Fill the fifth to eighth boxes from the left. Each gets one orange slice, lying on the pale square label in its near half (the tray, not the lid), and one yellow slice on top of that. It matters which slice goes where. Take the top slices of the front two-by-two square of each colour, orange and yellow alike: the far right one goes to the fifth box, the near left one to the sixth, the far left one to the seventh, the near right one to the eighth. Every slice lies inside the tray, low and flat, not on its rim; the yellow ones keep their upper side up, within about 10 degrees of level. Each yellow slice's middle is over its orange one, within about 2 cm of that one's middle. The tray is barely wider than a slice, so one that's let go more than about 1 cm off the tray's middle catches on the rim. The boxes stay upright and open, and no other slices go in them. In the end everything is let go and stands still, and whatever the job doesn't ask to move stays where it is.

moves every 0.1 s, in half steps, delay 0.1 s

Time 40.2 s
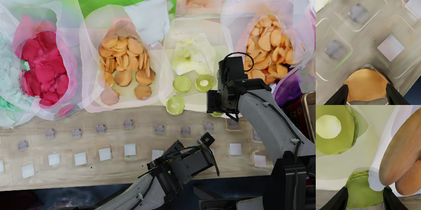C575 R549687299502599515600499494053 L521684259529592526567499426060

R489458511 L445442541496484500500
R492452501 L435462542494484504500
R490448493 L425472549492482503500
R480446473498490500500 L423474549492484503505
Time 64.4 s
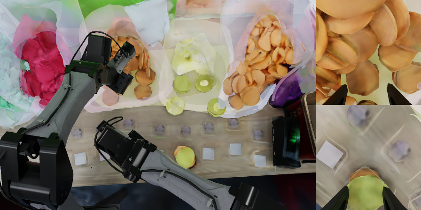C575 R474684264477595521566499575051 L468683324523592532581500442063

R500512498500502500514 L501520512
R502510498500502500508 L501518514
R502508498 L501520514
R504508498 L501520514
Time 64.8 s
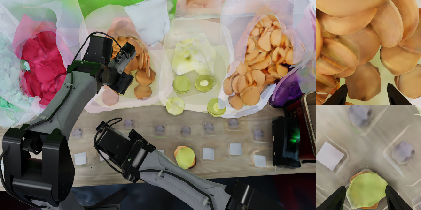C575 R473686264476595521565499576061 L468686325523592532581500442063

R504484500 L501522514
R506460500 L501520514
R521442517498508498500 L501516514
R534426536496512498500 L501510512
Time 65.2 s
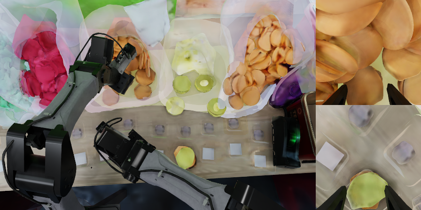C575 R473686264476595521565499576060 L468688326523592532581500442063

R540426539498514498500 L501506510
R555436552498516498504 L499506508
R563450554496514498500 L500506506
R570460561494514496500 L500506504
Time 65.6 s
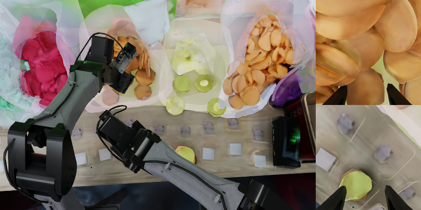C575 R476679270478595522569499572061 L469688327523592532581500442063

R553464546496510498500 L500506504
R549466543498508498500 L500506504
R551470545496508500500 L500506504
R560470558496512500500 L500506504
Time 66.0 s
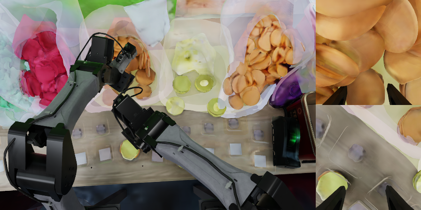C575 R485678280482596522575499566063 L469689327523592532581500442063

R551472547496510500500 L500506504
R549478545496510498505 L498504502
R551484545494508496505
R559488554492512495500
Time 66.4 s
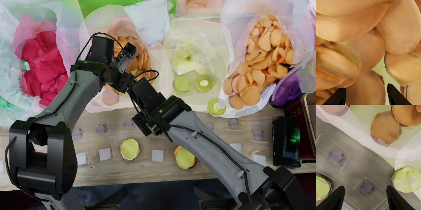C575 R493676289483596524579499561066 L469689327523592532581500442063

R551492543492510495500
R553496542490510495500
R553496542490510495500
R561494554490512495500
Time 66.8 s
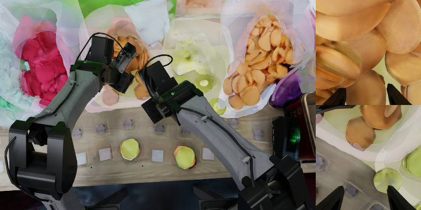C575 R500675297485596524583499556067 L468689327523592532581499442063

R552494539490510495500
R554496540490510495500
R554498540488510495500
R557498546488512497500
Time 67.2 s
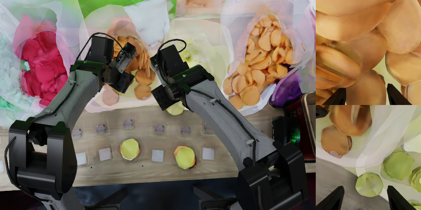C575 R507675306488596524586498551067 L468689327523592532581499442063

R556500540490512497500
R546508525490508497500
R533516512490504497500
R527522510490504497500
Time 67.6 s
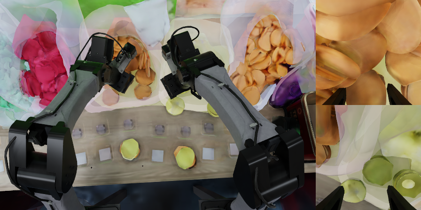C575 R515677315490597523589498546067 L468689327523592532581499442063

R521520509492504497500
R521512513494506500500
R519506513496506500500
R517502515496506500500
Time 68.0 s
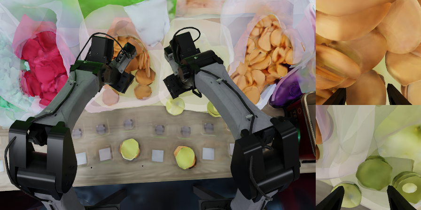C575 R517681316492598520589498545067 L468689327523592532581499442063

R517504515
R517506515
R517504511
R513500511
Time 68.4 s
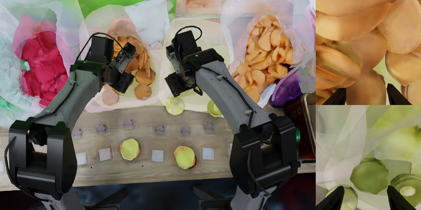C575 R519683317493598519590498544067 L468689327523592532582499442063

R509496509
R507494509
R507494509
R507494509
R507494509
R507494509
R507494509
R507494509
R505494508
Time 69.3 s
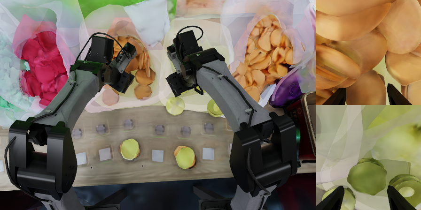C575 R520683318493598519590498543067 L468689327523592532582499442063

R504496502
hold
R500500494
R500500494
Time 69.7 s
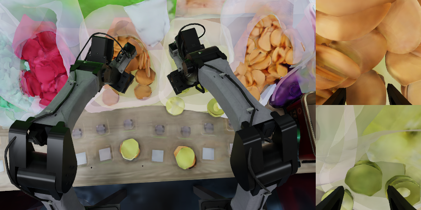C575 R520683319493598520590498543067 L468689327523592532582499442063

R500502494
R500500494
R500500494
R500500494
R500502494
R500500494
R500500494
R500500494
R500502494
R500500496
R500500494
R500504496 L500500500500500500483
R500508498 L500500500500500500483
R498512500 L500500500500500500491
R498514500 L500500500500500500494
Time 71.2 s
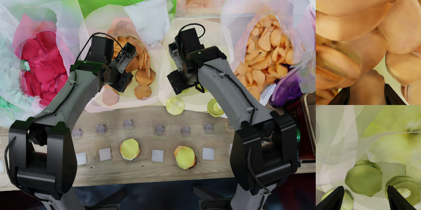C575 R520683319493598519590498543067 L468689327523592532582499442053

R498512502 L500500500500500500494
R496510506 L500500500500500500494
R495510508 L500480500500500500504
R493512510 L502458500
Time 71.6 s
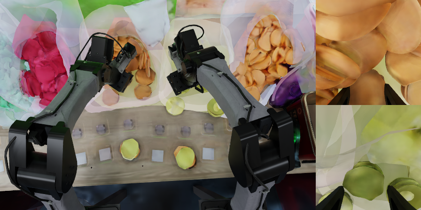C575 R520685319493598517590499543067 L468689327523592532582499442053

R493512512 L507436484500504500500
R491512515 L513422461498506502500
R493508514 L513432453496506502500
R493502512 L522440433498508502500
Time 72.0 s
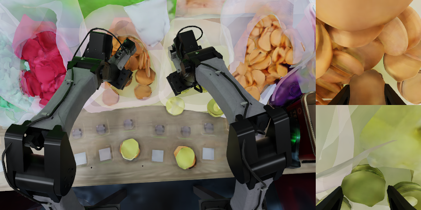C575 R520688320494598516590499543067 L469683328524591533582500442053

R493498510 L536458416496510502500
R493498508 L541476400494512502500
R493498508 L539486394492510501500
R493498508 L535492396494508502500
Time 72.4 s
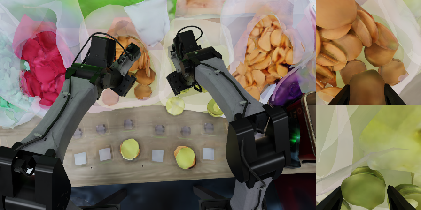C575 R520688320494598517590499543067 L474676319526591533579500438053

R493498508 L532494402496508502500
R495498508 L536494404498508502500
R495498508 L536492410502506502500
R493498508 L534492416504506502500
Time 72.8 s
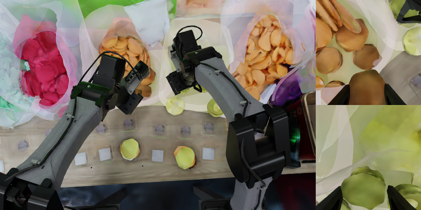C575 R520688320493598517590499543067 L479676306527592528576498435053

R493498508 L529494418504504502500
R496498506 L527494420506504504500
R496500506 L525496421506504504500
R496500506 L525498421506504506500
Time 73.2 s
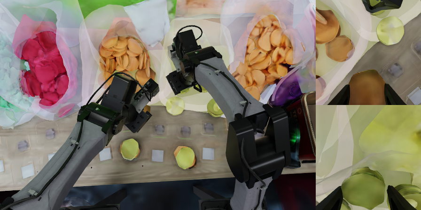C575 R520688320493598517590499543067 L487676290531592526572496430052

R496500506 L523498421506502506500
R496500506 L521500423504502506500
R496500506 L519502423504500506500
R496500504 L517506423504500506500
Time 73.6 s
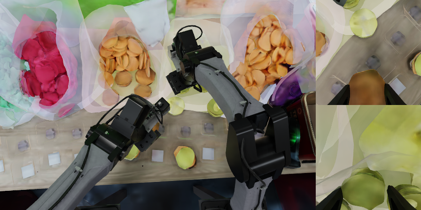C575 R520688320493598517590499543067 L493675279532591525568496427052

R496500502 L515510423504500506500
L508510438506498506500
L503520456506496504500
L498528472508496505500
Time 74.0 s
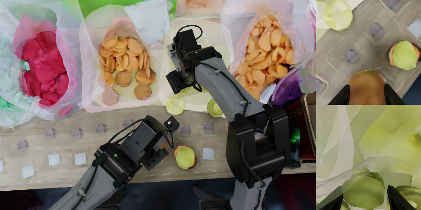C575 R520688321493598518590499543067 L498676266533592522565495424052

L495532478508496505500
L495528484508498505500
L497520490510498503500
L497518492510498503500
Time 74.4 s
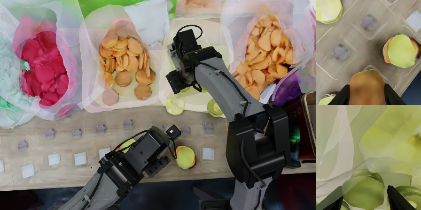C575 R520688321493598518590499543067 L499681261533592522564495424052

L495518492508498505500
L493518491508498505500
L493518491508498505500
L491520489508498507500
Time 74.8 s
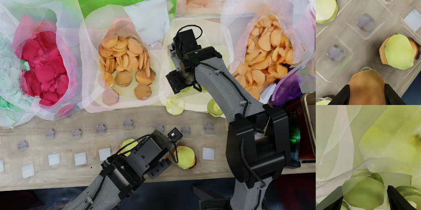C575 R520688321493598518590499543067 L501682260534592522564495423052

L490516493508498507500
L488512499508498507500
L486510501506498506500
L484512499506498506500
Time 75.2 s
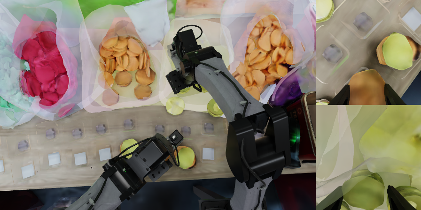C575 R520688321493598518590499543067 L501683259534591523564495423052

L484512499505498508500
L484512499506498506500
L484512499505498508500
L484512499505498508500
L482512497505498508500
L484512497505498508500
L482512497503498508500
L484512497503498508500
L484512497505498508500
L484512497505498508500
L484512497503498508500
L484512497503498508500
L484512497503498508500
L484512497503498508500
L484512497503498508500
L484512497503498508500
L484512497504500506500
L488508497
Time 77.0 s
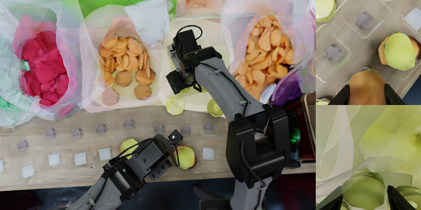C575 R520688321493598518590499543067 L500684259532591524565497424052

L494502500
L498496502
hold
L500504502
L500510502
L500512502
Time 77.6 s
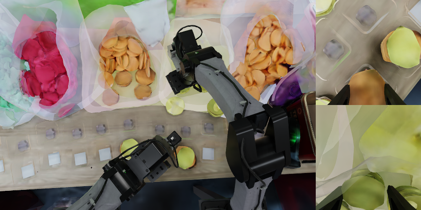C575 R520688321493598518590499543067 L499685259531592524565498424052

L500512502
R500500500500502500478 L502510502502500500514
R500500502500502500478 L502510502502500502507
R500500502500502500488 L500508502
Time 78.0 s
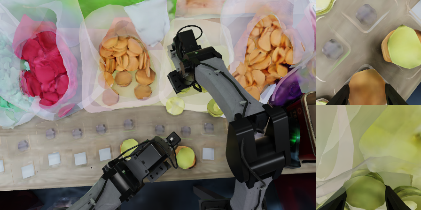C575 R520688321493598518591499542055 L499686259532592525565498424059

R500498502500500500494 L500508502
R500500500500500500494 L500486502
R500500502500500500494 L498464502
R500476500500500500504 L481442519500496500500
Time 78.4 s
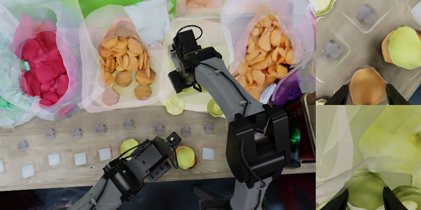C575 R520688321493598518591499542052 L499686259531592525565499424060

R500452500 L463420540502490500500
R503436484500498500500 L442430556502488498500
R506422470502494500500 L432454556500490502500
R511414453502492500500 L429478547496494504500
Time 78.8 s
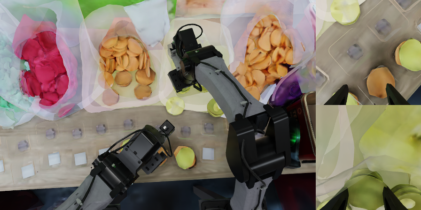C575 R520686321493598518591499542052 L494678267529591530572500430060

R517422429502490500500 L437484542494498502506
R520444407500488500500 L445484546496500498506
R521464395496486500500 L449486551496502498500
R511474425498488500500 L468494532494506498500
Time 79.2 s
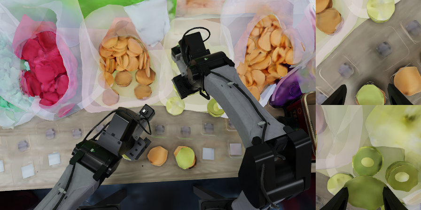C575 R523678311492598519590499544052 L481676276525591533578502438065

R498474432502486500500 L474494536494506498500
R491478425502486500500 L473494544496504496500
R490480407502484500500 L466492560496500496500
R488474437506488502500 L475492546
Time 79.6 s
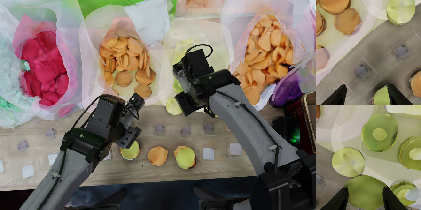C575 R524678300492599515588500547052 L476676282523592533580501440065

R479474447508490503500 L494490554498502496500
R467478446508490503500 L506490563498502496500
R459484427506490502500 L509492579498498494500
R469482448506494502500 L506494559496498494500
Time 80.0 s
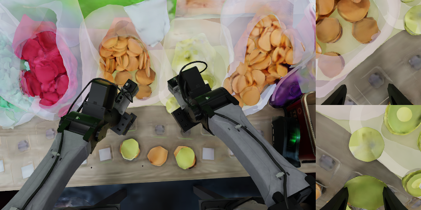C575 R520677286491599514584500554052 L472676293521592534583502444065

R465478456508498503500 L516494555496496494506
R459480455508498503500 L530492560498494494506
R450484441508496501500 L541494575498492494500
R463484457508498501500 L533498554496492496500
